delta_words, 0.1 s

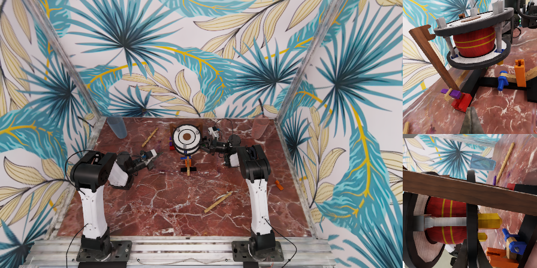R 1 800 572, -99 -4 11, -2 98 20, 9. L -191 820 528, 81 7 58, 51 40 -76, 0. Camera 911, 2 78 63, 100 -2 0

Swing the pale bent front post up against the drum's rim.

R left 3 up 5 away 8 cw 3 tipleft 1 close 9 L right 0
